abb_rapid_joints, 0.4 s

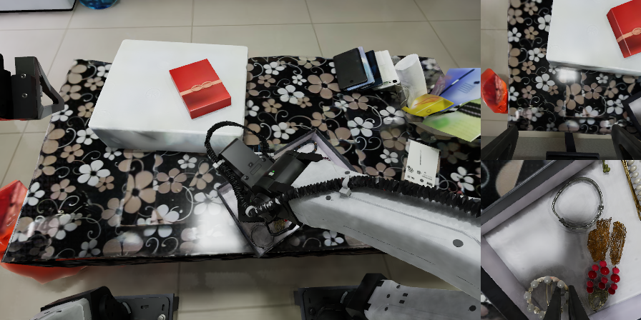R joints 46 86 47 -42 8 44, 202 -57 45, 20 0 -98, 2 -100 0, 8. L joints 14 77 98 -84 6 10, 273 280 313, 45 1 -89, 4 -100 1, 94. Camera 52 0 566, 46 -3 -89, -4 -100 2
T_ROB_R: MoveAbsJ [45.7,86.4,47.0,-42.4,8.0,44.2], vmax, fine, tool0;
T_ROB_R: g_MoveTo 7.6;
T_ROB_L: MoveAbsJ [13.7,77.0,97.7,-84.2,5.7,10.2], vmax, fine, tool0;
T_ROB_L: g_MoveTo 94.0;

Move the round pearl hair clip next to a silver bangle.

T_ROB_R: MoveAbsJ [48.2,86.5,46.8,-43.6,8.8,49.2], vmax, fine, tool0;
T_ROB_R: g_MoveTo 2.9;
